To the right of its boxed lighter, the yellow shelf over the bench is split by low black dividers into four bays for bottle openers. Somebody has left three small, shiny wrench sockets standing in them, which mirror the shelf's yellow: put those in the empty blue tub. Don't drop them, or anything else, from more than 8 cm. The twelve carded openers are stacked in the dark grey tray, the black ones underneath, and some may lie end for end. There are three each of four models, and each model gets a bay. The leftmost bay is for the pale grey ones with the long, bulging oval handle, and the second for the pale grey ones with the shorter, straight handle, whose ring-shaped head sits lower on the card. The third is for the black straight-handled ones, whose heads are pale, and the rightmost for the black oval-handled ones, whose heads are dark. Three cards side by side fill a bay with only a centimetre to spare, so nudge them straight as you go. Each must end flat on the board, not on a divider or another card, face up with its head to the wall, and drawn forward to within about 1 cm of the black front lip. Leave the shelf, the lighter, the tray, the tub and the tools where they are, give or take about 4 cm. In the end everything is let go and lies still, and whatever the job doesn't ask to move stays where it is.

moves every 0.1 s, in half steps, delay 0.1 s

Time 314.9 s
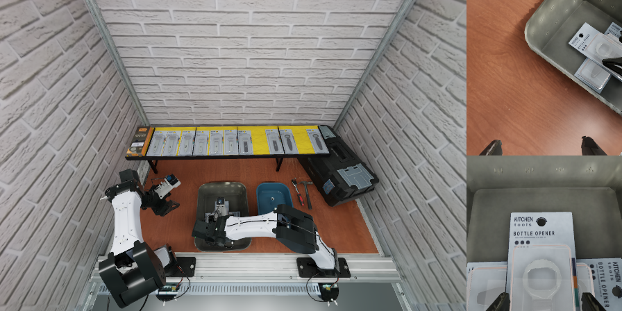C551 R484711336500575566600498503060 L435681341546581537564499423059

R495510497
R495510497
R495510497
R497508497
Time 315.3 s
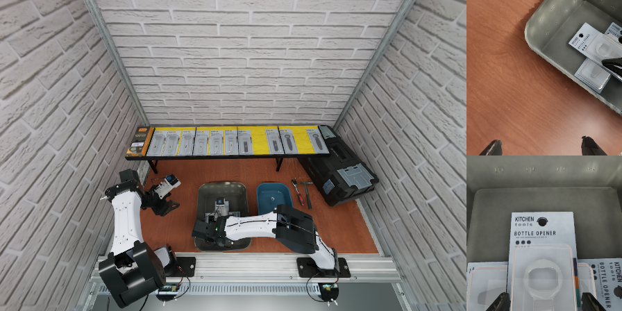C551 R483712335499575566600498503060 L435681341546581537564499423059

R497504497
hold
hold
hold
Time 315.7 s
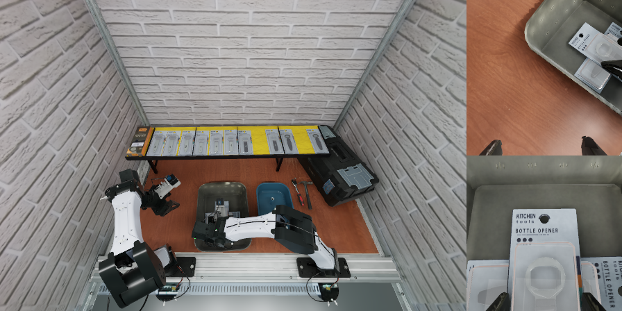C551 R483713335499575566600498503060 L435681341546581537564499423059

hold
R500502500
R500504500
R500504500500498500495
R500502500500498500495
R501500501500498500494
R503500500500498497494
R503500500500498497494
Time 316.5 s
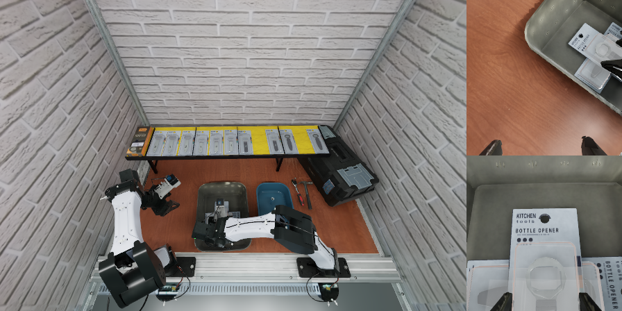C551 R483713335499575566600499503052 L435681341546581537564499423059

R501498499499498499494
R501498499499498499495
R503498500499500499495
R503498500499500499507
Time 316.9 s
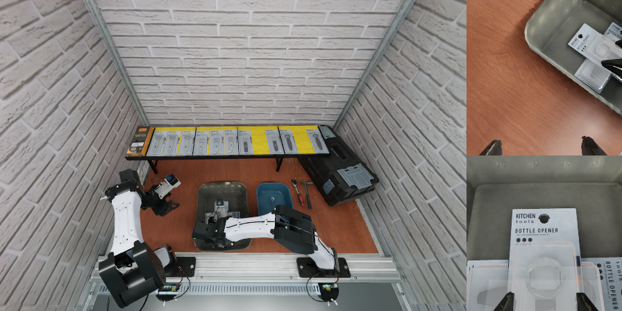C551 R483713335498575566600499504050 L435681341546581537564499423059

hold
hold
hold
R496470501
R490440501
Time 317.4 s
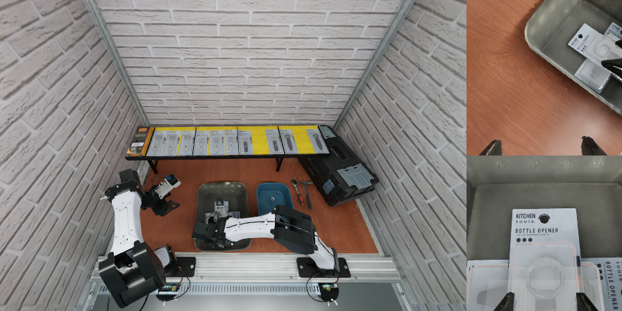C551 R483713335499575566600498504050 L435681341546581537564499423059

R491412502
R491392502
R499380501501500507500
R500402500501500507500
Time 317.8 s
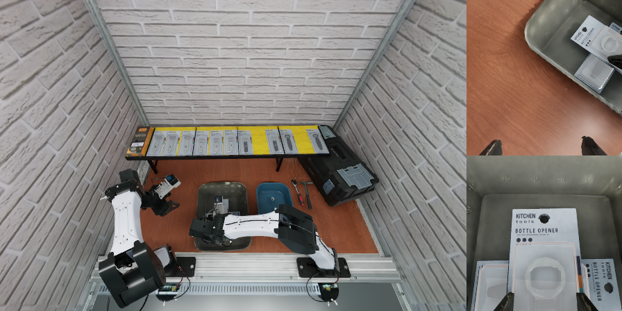C551 R483703335501575566600495504050 L435681341546581537564499423059

R508404509501500507500
R518406517
R524396524501502507500
R516408521501502510500
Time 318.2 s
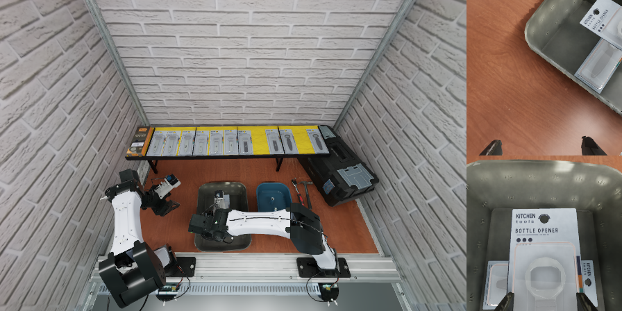C551 R485694335501575566600494505050 L435681341546581537564499423059

R522408531501502510500
R529412536501502507500
R536406540501502507500
R524418532501502510500
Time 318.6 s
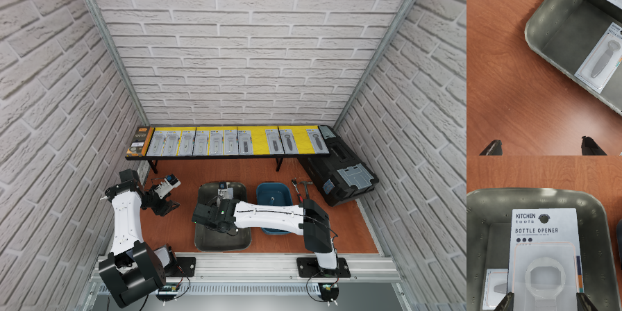C551 R490683340503575566600493504050 L435681341546581537564499423059

R525414531502500511500
R528412531501500510500
R533404537501500510500
R525416534502500511500
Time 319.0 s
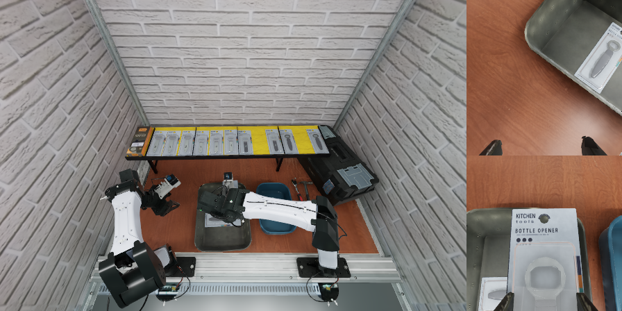C551 R494676344503576565600493504050 L435681341546581537564499423059

R528414531502500511500 L520502498500508500500
R532414530501498510500 L539506495500514500500
R536406537501500510500 L556508493500520500500
R530418530502500511500 L544508492500516500500
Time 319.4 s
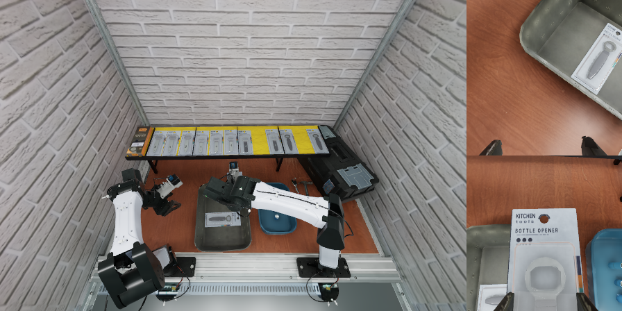C551 R500665350502576565600494504050 L439681341548581534559498419059

R532418533504500510500 L551514491499518501500
R534420534502498509500 L564518491499522501500
R539412543502498509500 L584520489499530501500
R531424534504500510500 L558516493501520501500
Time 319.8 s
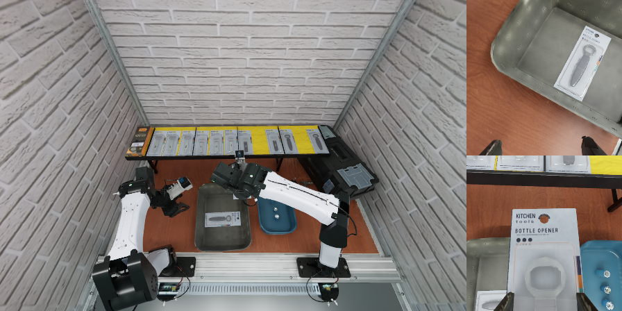C551 R505656356502576565600494503050 L450682339553581525547497412059

R533436543504500510500 L555516499501518501500
R534448553502498509500 L562518498501520501500
R536446567502498511500 L584520495501528501500
R528450555505498512500 L558518499501518501500
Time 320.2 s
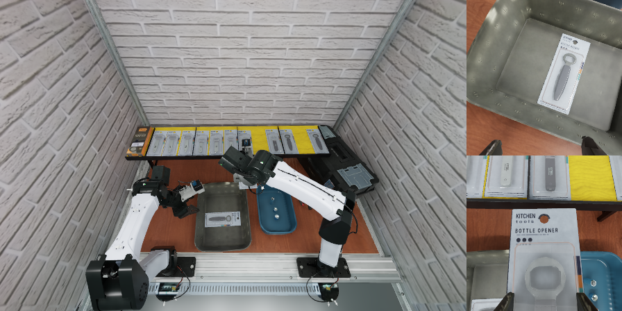C551 R512651364503577564600494502050 L461683337556581518533498406059

R520464558505496512500 L556520503501518501500
R512480564504494510500 L562520503501520501500
R513482580506496513500 L584522497501528501500
R506480570506498513500 L561516502503520500500
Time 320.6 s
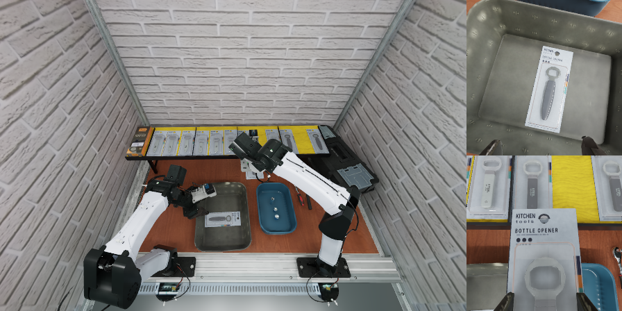C551 R517649371504577563600493502050 L470685335557581510522497403059

R500486575508498512500 L554522506506516500500
R496492582508496512500 L553528509506516500500
R501496594509496513500 L566538505506524500500
R500492578509498513500 L549534504504518502500
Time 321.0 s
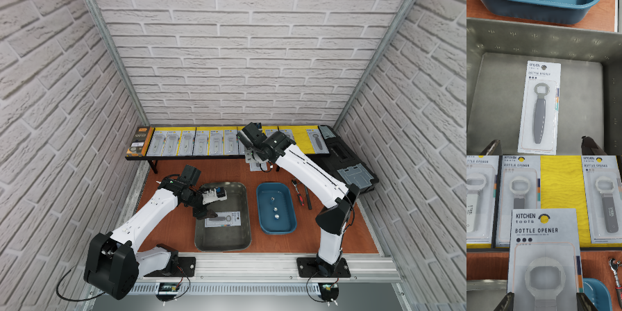C551 R522651383505578562600493501050 L480689334558582502508496400059

R500492578509496513500 L529552509506508500500
R496490582511494515500 L515572508507502499500
R498494596511496515500 L512594505
R497492581512498513500 L512570508
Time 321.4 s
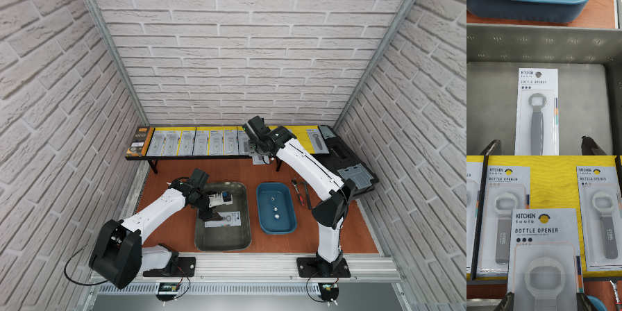C551 R525654393504579562600494502050 L483699333557582499505495400059

R494496578511498512500 L515546516509500498500
R492496569511496512500 L515530519510500496500
R489494572512496513500 L511534512509502498500
R494496568512496513500 L508536503
